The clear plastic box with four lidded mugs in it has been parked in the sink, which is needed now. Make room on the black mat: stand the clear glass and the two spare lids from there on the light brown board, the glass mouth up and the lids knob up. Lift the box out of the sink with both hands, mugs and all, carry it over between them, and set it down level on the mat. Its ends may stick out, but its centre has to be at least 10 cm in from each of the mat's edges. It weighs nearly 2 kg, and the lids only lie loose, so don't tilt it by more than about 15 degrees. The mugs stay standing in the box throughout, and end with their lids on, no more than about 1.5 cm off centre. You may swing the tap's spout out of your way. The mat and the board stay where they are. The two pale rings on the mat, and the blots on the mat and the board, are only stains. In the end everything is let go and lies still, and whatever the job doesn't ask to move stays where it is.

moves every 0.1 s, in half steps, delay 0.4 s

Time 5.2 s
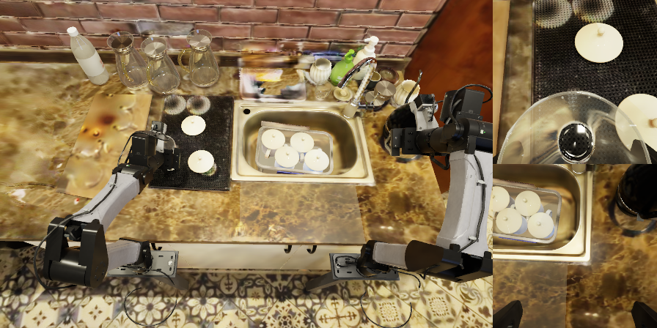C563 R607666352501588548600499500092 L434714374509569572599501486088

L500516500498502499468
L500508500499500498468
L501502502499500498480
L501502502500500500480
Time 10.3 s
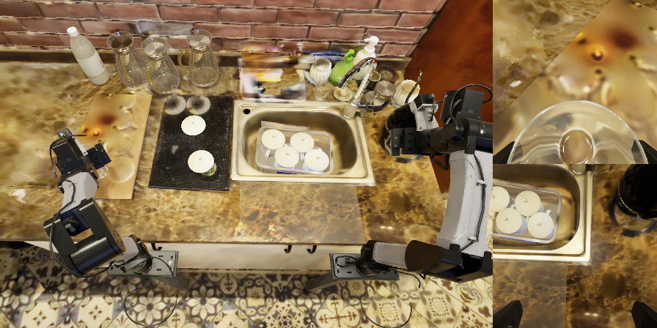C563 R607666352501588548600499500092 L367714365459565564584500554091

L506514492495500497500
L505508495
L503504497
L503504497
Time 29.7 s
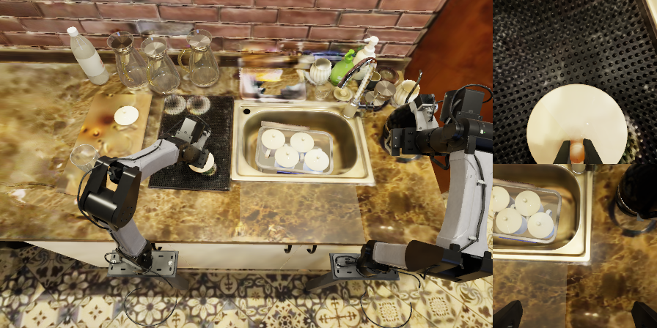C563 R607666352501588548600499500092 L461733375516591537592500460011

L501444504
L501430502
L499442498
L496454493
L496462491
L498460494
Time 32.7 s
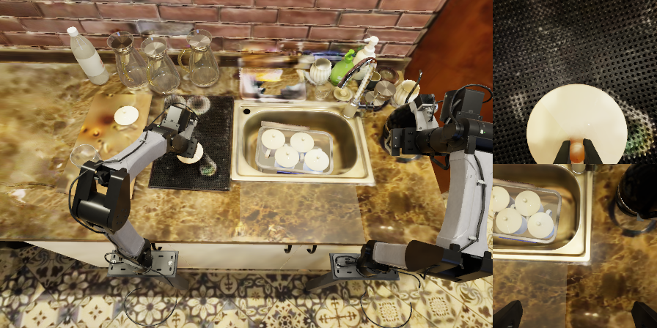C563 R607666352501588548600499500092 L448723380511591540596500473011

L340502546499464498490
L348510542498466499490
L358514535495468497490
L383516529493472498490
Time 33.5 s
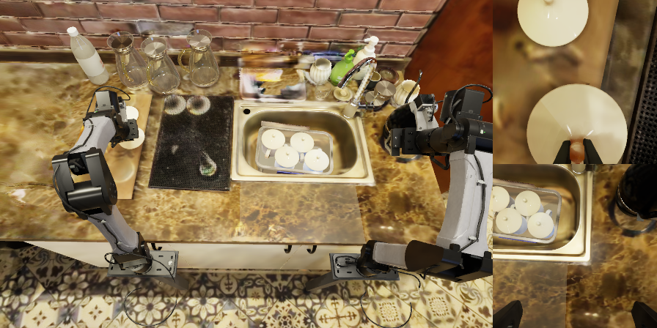C563 R607666352501588548600499500092 L391722394489590542597501523011

L485576504495494497490
L493562506
L496558501
L498546499
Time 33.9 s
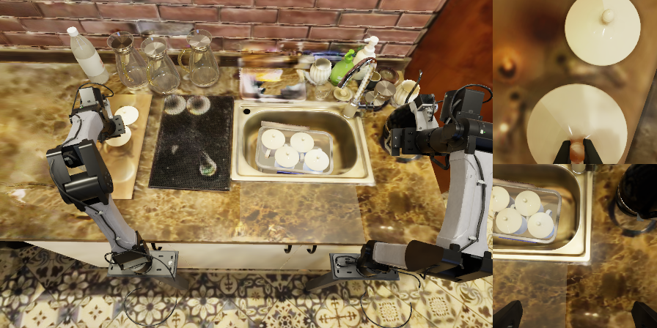C563 R607666352501588548600499500092 L382725395487591540595500531011

L498538499
L497532497
L498532494
L500532494496498499540
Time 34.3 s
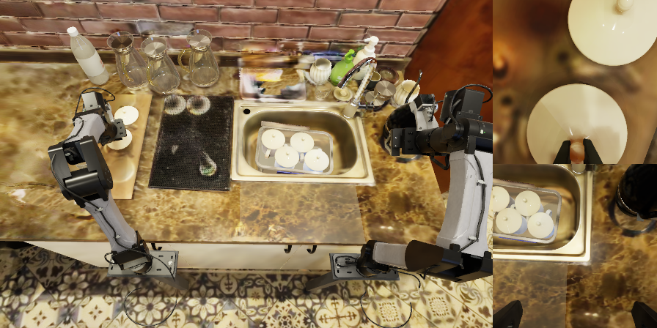C563 R607666352501588548600499500092 L382730396487591539595500532011

L500532492496498499540
L500530492496498499532
L500524492
L498514494
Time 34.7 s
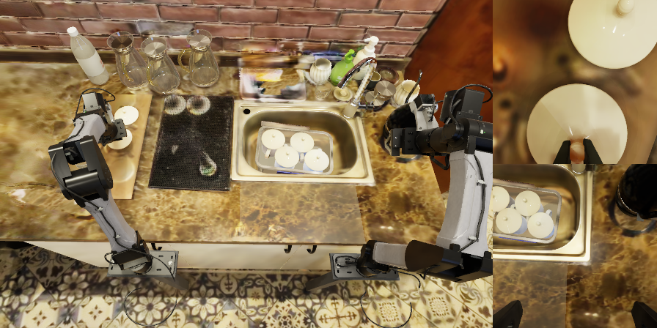C563 R607666352501588548600499500092 L381731397487591540595500532016

L498504499
hold
hold
hold
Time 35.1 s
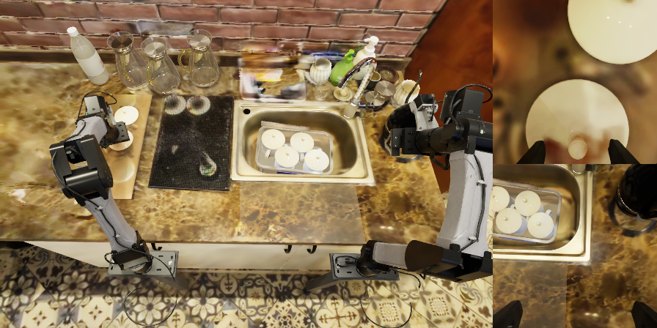C563 R607666352501588548600499500092 L382734396487591539595499532053

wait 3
L499478498
L501458496
L515424494
L526390497
L572392500507506502500
L615402499510512506500
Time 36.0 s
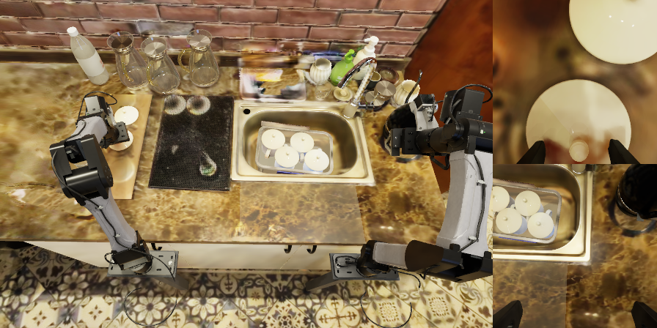C563 R607666352501588548600499500092 L381735396487591538594500533053

L661432493508518506500
L680464484503516505500
R495514514502502501500 L676482478502512506495
R490530525505504505500 L667482481504508507495
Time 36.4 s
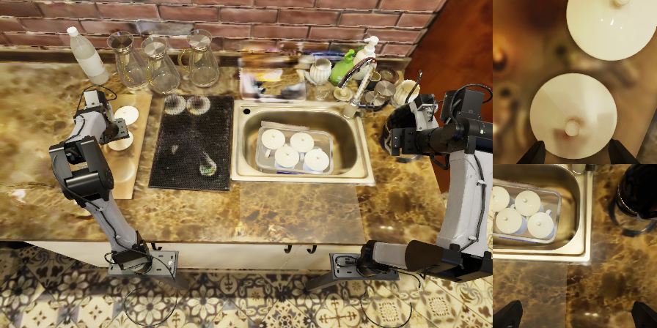C563 R607666352501588548600499500092 L386727396487592537595500532053

R481554546512506507488 L662472486508506506500
R478562564519510509488 L660466489510506506500
R474564581529512509484 L658468489510506506500
R474558596536514511490 L660470493510506506500
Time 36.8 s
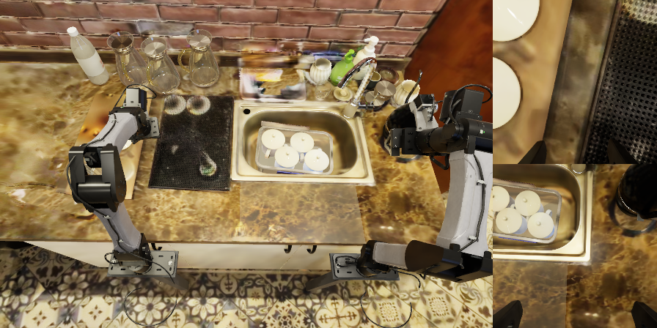C563 R607669353500589546600500500092 L420725395489592539598504518049

R474558604538516511486 L661476499508506508495
R475554608540518512491 L661486499506506509495
R474556612540520512486 L660492493503506510500
R475564616538520513490 L657492492503506510500
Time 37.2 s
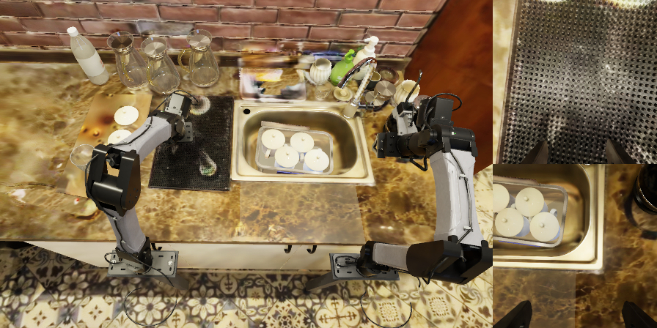C563 R602683359497588546600504498074 L445724393491590543599506510049

R477570618538520513485 L655490490503506510500
R479568615539520515490 L652490487501506512500
R483564610541520514486 L637494485501506512495
R486558605541520514491 L622496482500506515495
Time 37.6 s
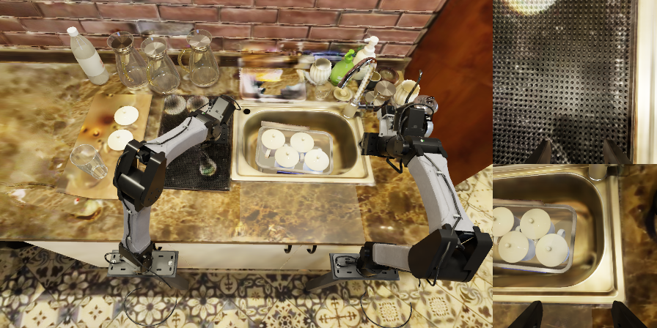C563 R596698372494582557599512493054 L479724393493588547600508500044

R490556596534516510495 L586514488498506515500
R494556588529512507500 L563530496496504516500
R499558583524508504500 L520558505494500516500
R502564572519506501500 L495574514493498514500
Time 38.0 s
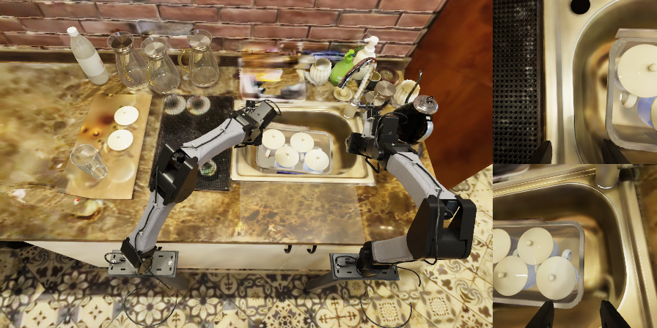C563 R592715384494576565597519488036 L507724394496586551599509493040

R504568561516504500500 L472580518495498514500
R505566557516504500500 L468574529498498509500
R504548548516504500500 L474562534
R505534542515504500500 L484548533
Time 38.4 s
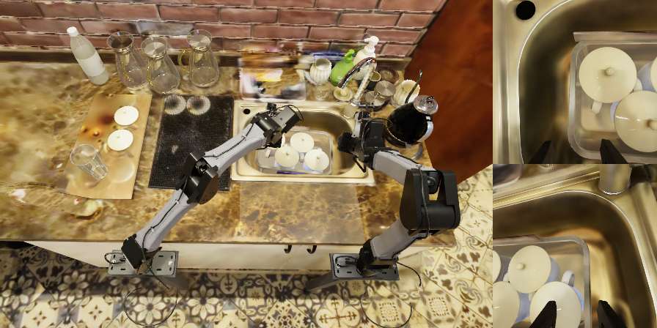C563 R591727393494572569597522486035 L518730395496586551599510491040

R505508534515504500500 L493528522505504503500
R506492530515504500500 L499516511503506503500
R505486526513504501500 L501508504501506504500
R506488521510504499500 L501506502501504504500
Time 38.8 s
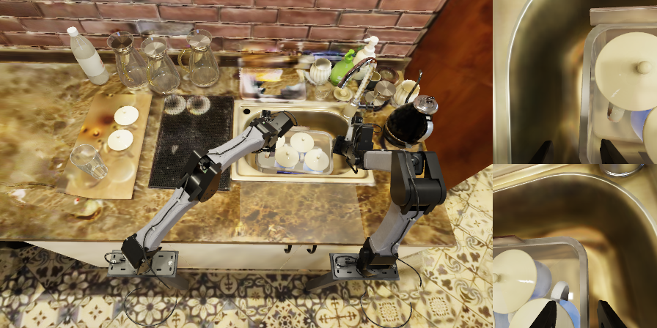C563 R591741399494571570596522486035 L513742399491587548599513494040

R505492519508504500500 L498508499500504506500
R505492517508504500500 L498508499500504506500
R504494515506502500500 L498506499500504506500
R503494512
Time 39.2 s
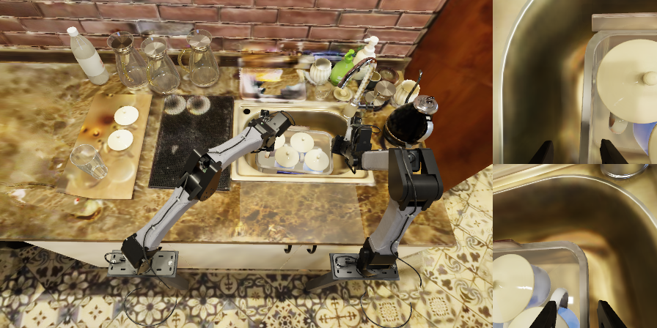C563 R591741400494570572596522486035 L513744400492587549599513493040

R503494510
R500496506 L500494500
L500494500
L500494500
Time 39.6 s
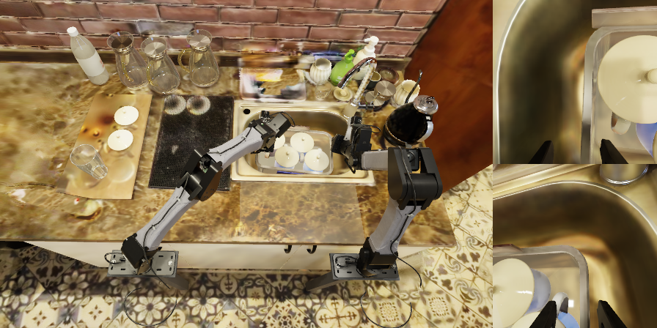C563 R591741402494568573596523486035 L513745400491587549599515492040

L500494500
L500494500
L500494500
L500496500
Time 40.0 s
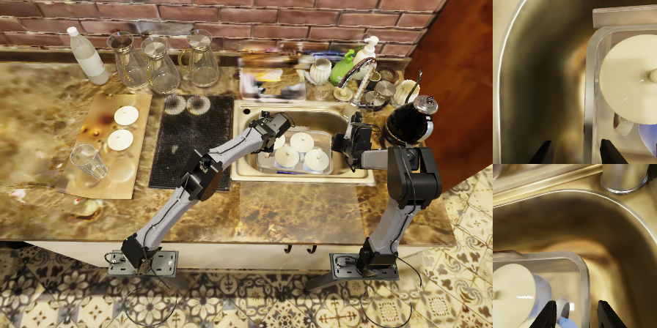C563 R591740403495567574596523486035 L513745401491586549598516491040

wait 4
R499520504 L510514489499498498500
R497536511500502500500 L521530478499496498500
R496554518 L518552481
R498558523 L516574481
R497548530506502500500 L506588490
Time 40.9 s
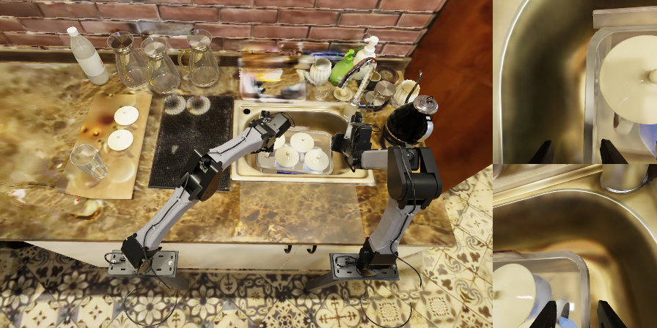C563 R591740403495567574596523486035 L513745401491586549598516491040

R498540533508502500500 L494592500500494500500
R498532533510502499500 L493576506501494498500
R498532532508500500500 L496556507503494497500
R496524526508500500500 L500536506503494495500
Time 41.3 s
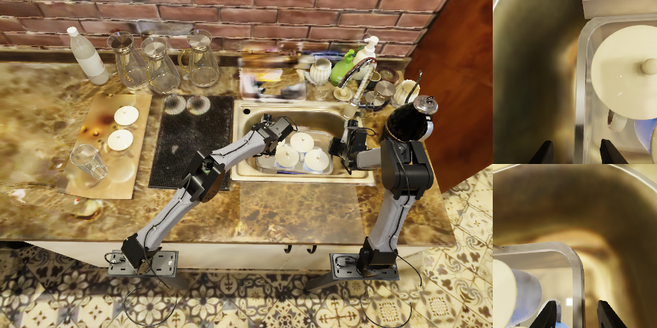C563 R592753404496570571596522484035 L515751398490587549598516491040

R497514519506500500500 L499526504503496495500
R497502511506500500500 L497522503503496497500
R496494509 L496524501
R496494507 L496518501
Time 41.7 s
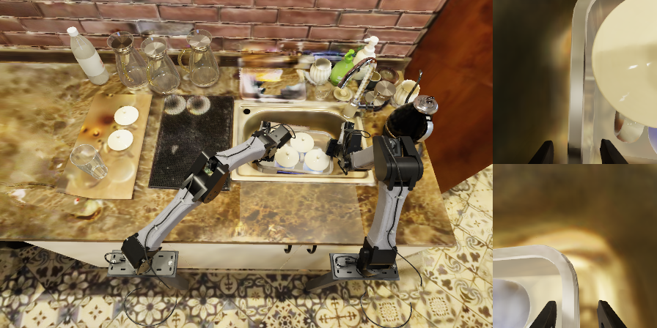C563 R592759408496569572596522484035 L514758398490587548598517491040

R497496505 L496516501
R497496503 L496516499
R496498501 L496508501
R496500501
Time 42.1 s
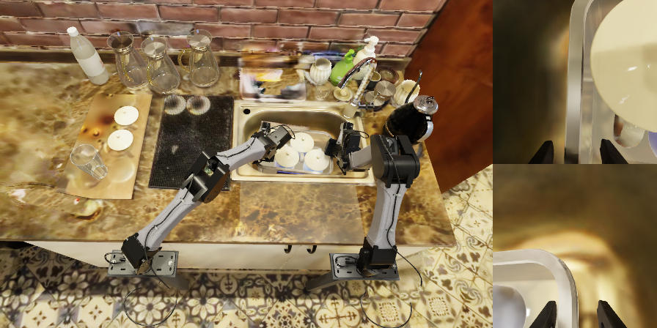C563 R592761409496568573596523484035 L515759398490587549598516491040

hold
hold
hold
hold
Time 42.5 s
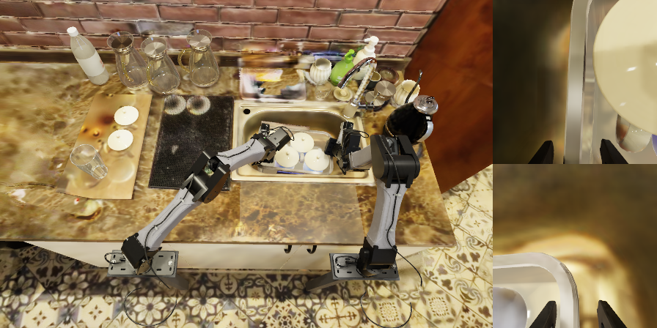C563 R592760410496567574596523484035 L514761398490586550599515493040

hold
R501502498498500501465 L498500499498500501460
R499502498500500500465 L498500499498500501460
R503502497498502499486 L501502498498500499483
R503502497498502499487 L499502498498498501482
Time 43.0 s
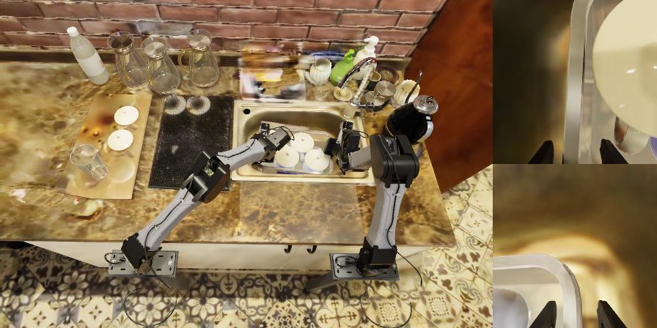C563 R592760410496567574596523484035 L514761398490586550599515493040

R503502497498502499487 L498500499498498501482
R503502497498502499487
R503452518512500499490 L506458509507496496490
R502402539525500500490 L514414521514496492490
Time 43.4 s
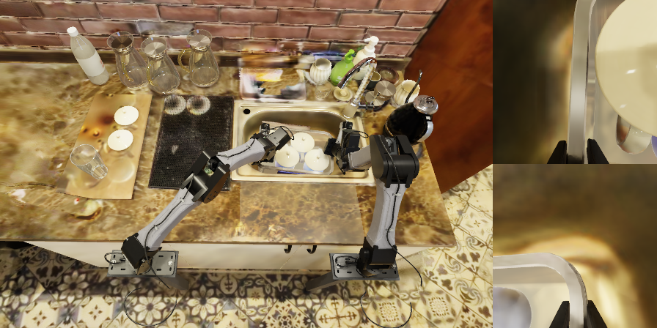C563 R591760410495566575596524485014 L514761398491586550599515492018

R501344551537500500490 L516364529522494488490
R502286564549502499490 L520316536529494484490
R499240560554502500490 L517274533531492484490
R496196563561500503490 L512236530535492485490
R489174559565500504490 L503212526540490485490
R480168551567498505490 L492208517540488487490
R475178538564498506490 L482216503538488488490
R469194525560498507490 L475230492532488489490
R464204514556498508490 L468242481530488490490
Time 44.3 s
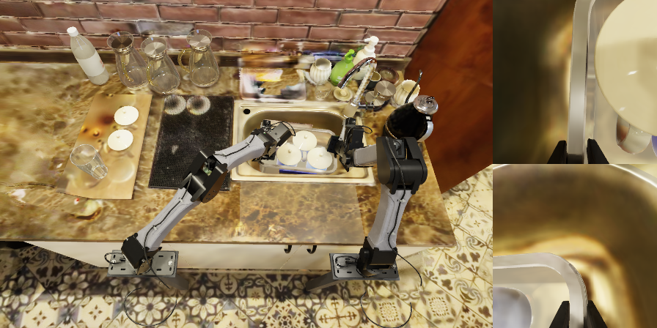C563 R592747408497569573596521484014 L516749397493588548599513491018

R466202511556498508490 L465246478530488490490
R461210494555498506490 L465262460530488488490
R460220475557498506490 L462276442532486487490
R455258448558498508490 L459314416532486487490
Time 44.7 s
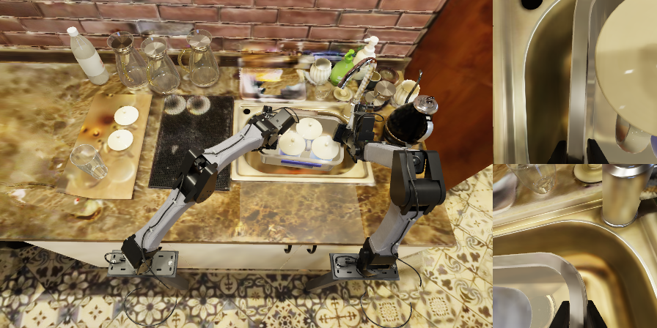C563 R591726405497566575596522484014 L514728395493586550599513490018

R451298430556498508490 L456354398530486488490
R425336443553500513490 L434388416528488488490
R403354468549502514490 L417412445527488487490
R378354516552504515490 L396418496531486484490
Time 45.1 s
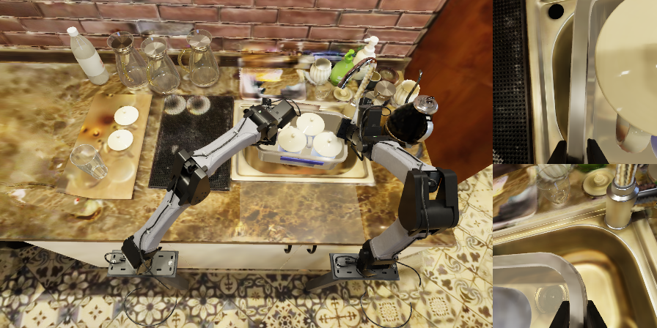C563 R587709397497566575596523484014 L510711386493586550599514491018

R367346543555508521490 L386412532534486481490
R362344563556508523490 L382410556537486482490
R355344579554508525490 L379412567539484482490
R354340580553508527490 L376410570541484481490
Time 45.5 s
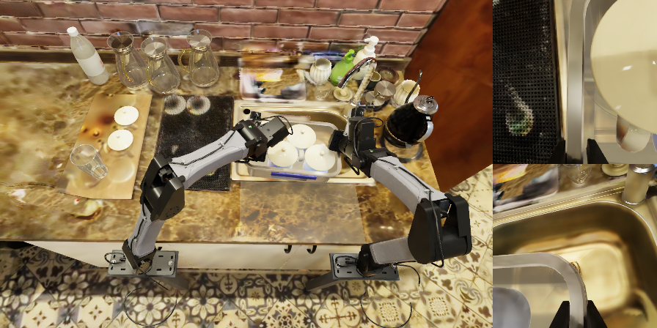C563 R573709383494568573597523488014 L496709368489587548598517492018

R351338577551508528490 L376408570543484482490
R351338570549508528490 L375408568542486485490
R352342566547508529490 L375408568543488489490
R353344562544510532490 L375410568543488491490
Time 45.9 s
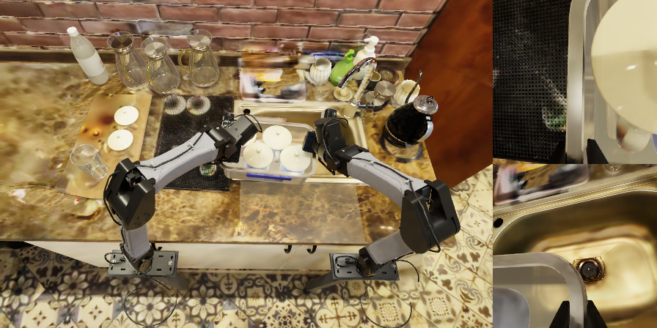C563 R552710386493567573597522489014 L476710371488588547598517493018

R352344560542510532490 L373410567544490493490
R352342558542510532490 L371408567544490495490
R353340555540510533490 L371406569547490496490
R366336550540510535490 L380402569547492498490
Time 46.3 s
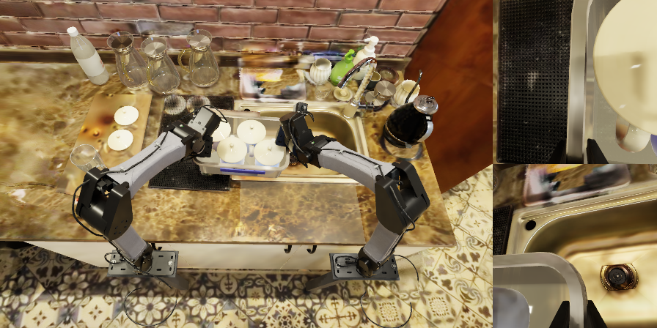C563 R530710391491566575597523491014 L454710374488587547599515497018

R377334545540510535490 L390400568548494500490
R397334540538512535490 L407400564548494502490
R409332539538510533490 L419402563549494504490
R427342536536510534490 L435410560549494504490
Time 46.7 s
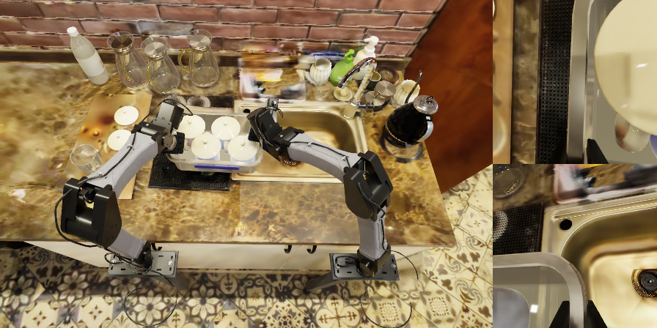C563 R508711396489566575597523494014 L433711377488588547599514500018

R438350533536512536490 L446416562547496506490
R452362529536514536490 L461426562547496506490
R462370529536514536490 L469434564547498506490
R475402523528512528490 L483454552539498506490
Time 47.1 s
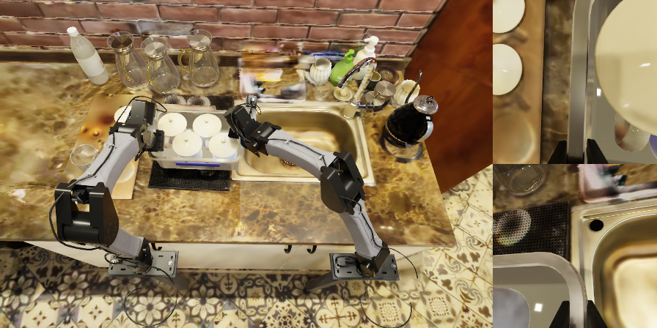C563 R496712399489565575597522495014 L420712379488588547599513502018

R482432519522510521490 L489466544530498504490
R491460513514508513490 L492474533522498505490
R497490503505506505490 L493488520512498505490
R501514496500504500490 L494500510505498505490
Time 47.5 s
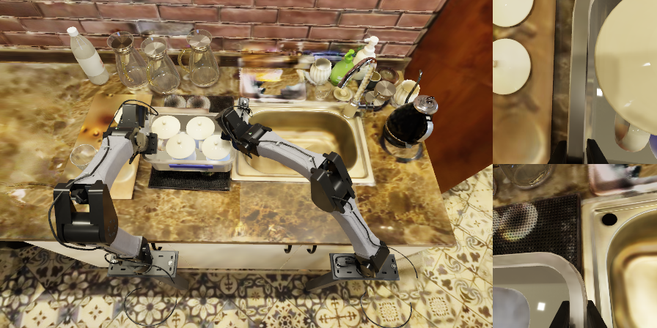C563 R490716398488566574597522496014 L415717378488588546599512502017

R505536488493502496490 L496512499499498504490
R502516493498504499522 L495502505503498503529
R499494498501504502522 L493492512507498504529
R500494500500504500518 L495490514507498504524
R502494501 L500484515509500502500
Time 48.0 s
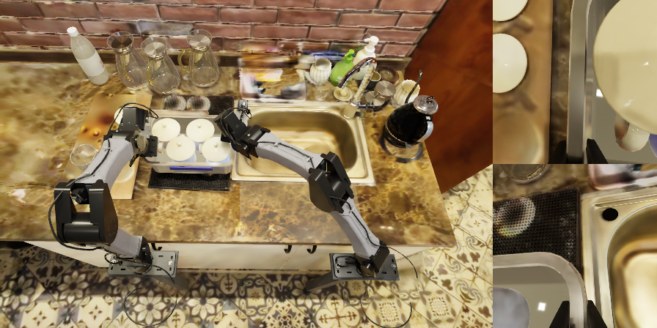C563 R490718398489567573598522495014 L415718377489588546599512501017

R502496501 L504484514508500500500
R504502499 L506484513508502498500
R504504499 L506486513508502498500
R504504499 L507486513508502498500
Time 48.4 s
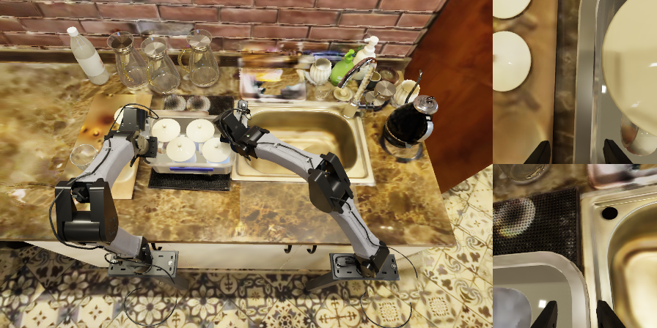C563 R490717398489566574597523494034 L414719377486588545599515503045

R504504499 L507486511508502498500
R503508497 L506488509505502497500
R503508497 L506490507
R504506499 L505490505
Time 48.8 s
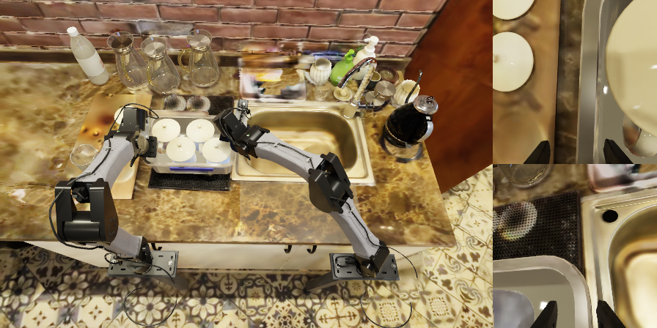C563 R490716398489566574597523494034 L414719378485588546599515503045

R502502499 L505490505
L505490503
L505492503
L503492503
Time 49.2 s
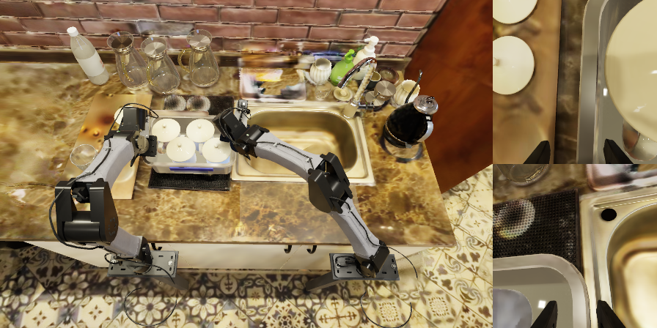C563 R490717397490567574597522493034 L414719378485587547599515503045

L503492503
L503490503
L501492504
L501492502
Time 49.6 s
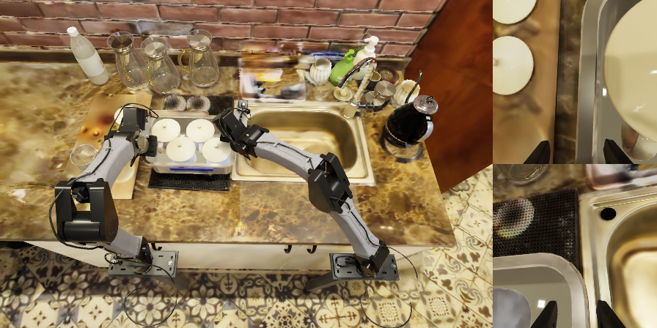C563 R490717397490567574597521493034 L414719378486587547599514503045

L500494500
L500496500
hold
hold
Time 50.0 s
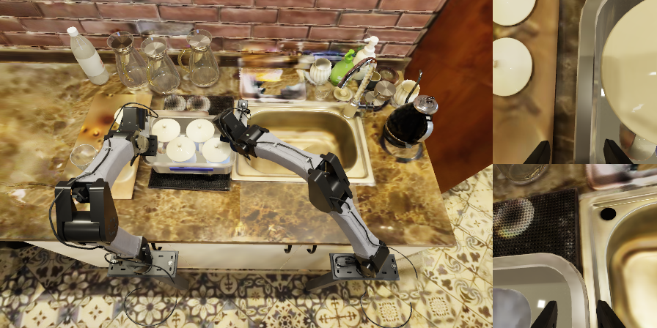C563 R490717397490567574597521493034 L414718379486587547599514503045

hold
R498480501 L498484499
R498462501 L498466499
R498432494 L497440495
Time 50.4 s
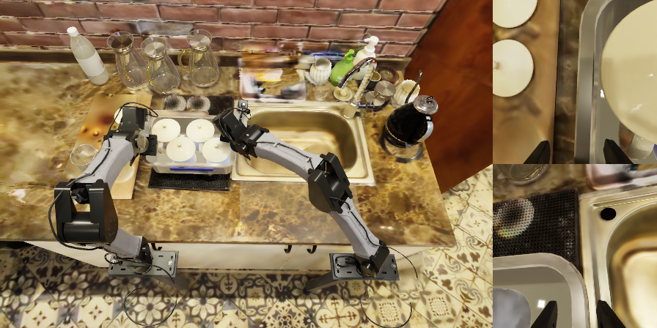C563 R490717397490567574597521493034 L414718379486587548599514503045

R499410488 L496428485
R514416457500500500509 L494424462494500502507
R526424427498500499509 L495430443490500501507
R539424399498500499513 L496444429486500502508
R542398394503502503509 L496454429484500500505
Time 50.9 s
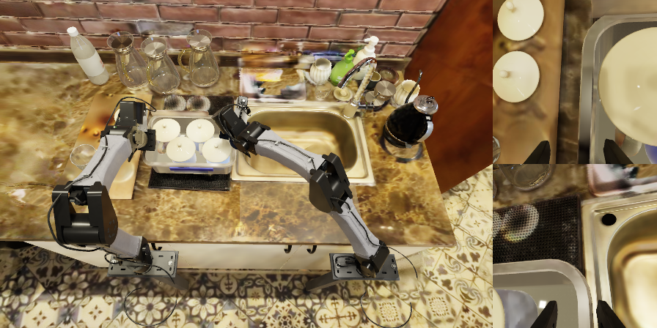C563 R490709398490566574597523494034 L414708381486584552599514504045

R542386406508504508510 L496472437484500500506
R541394419508506508506 L496486445484500500500
R538422440506506507506 L496502460484500502500
R535446452503506503500 L497510472486500502500
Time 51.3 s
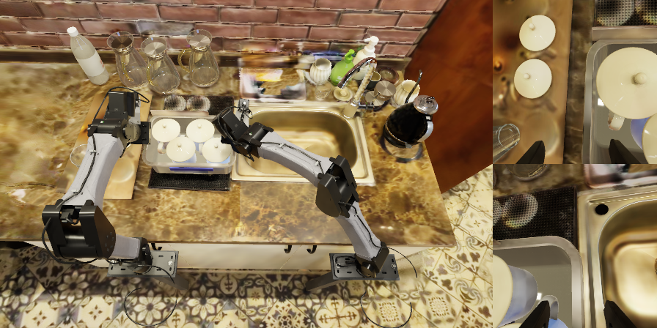C563 R493706385491570571598518495051 L414693376486583554599514504056

R529464470502506501500 L495514481488500501500
R524468481502506501500 L496514485490500501500
R520466489505504503500 L495512489492500502500
R518466491505504503500 L495512489492500502500
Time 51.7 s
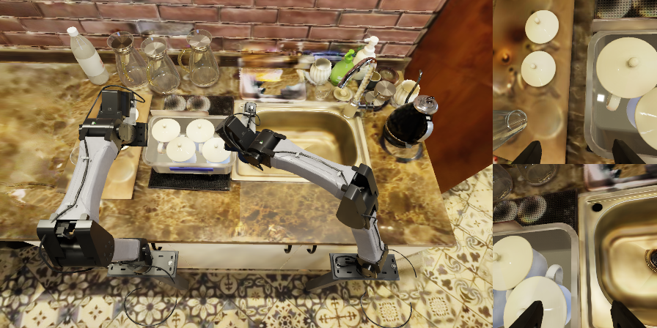C563 R496695375489568573598521496058 L414689371486584552599514504060

R516464490505504503500 L496510491494500502500
R514460492505502505500 L497508495
R513464493505502505500 L497508497
R509476496 L499506498
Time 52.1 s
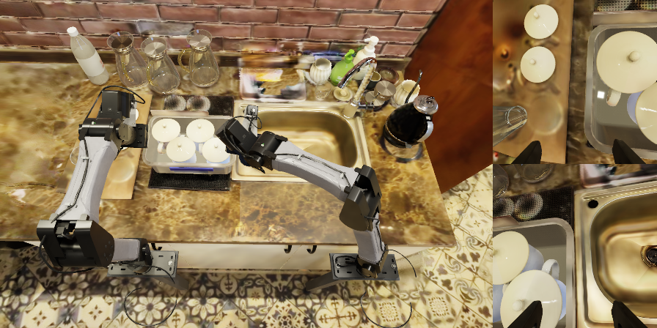C563 R497695373490569572598520494059 L414690370486585550599514504060

R503492497 L500506500
R499508498 L500506500
R499512498 L500506500
R500512500 L500506500
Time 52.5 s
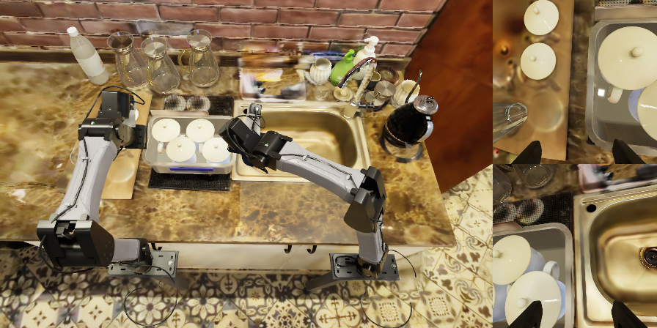C563 R499690373489567574597522494059 L414691369486586549599514504060

R498508501 L500504500
R499506502 L500504500
R499506502 L500504500
R498506501 L500504500
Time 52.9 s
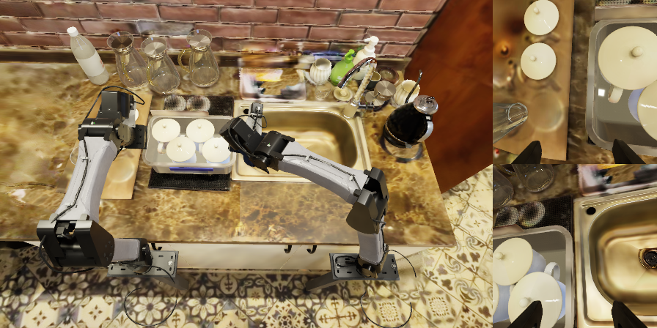C563 R499690372489566574597523494059 L414691369486586549599514504060

R498506501 L500504500
R498504501 L500504500
R498506501 L500504500
R499504502 L500504500
R498504501 L500504500
R498504501 L500504500
R498504501 L500504500
R498504501 L500504500
R498504501 L500504500
R498504501 L500504500
R498504501
R498504501
R498504501
R498504501
R498504501
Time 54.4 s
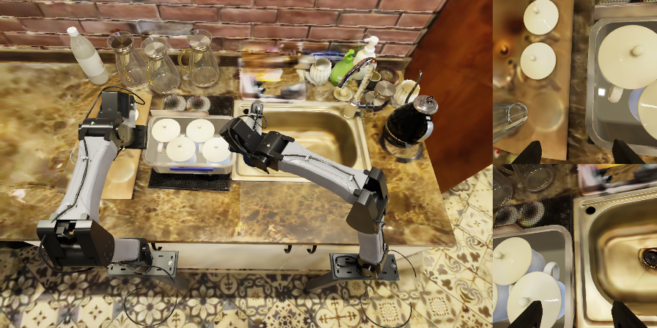C563 R499690372490566574597522494059 L414691369486586549599514503060

R498504501
R498504501
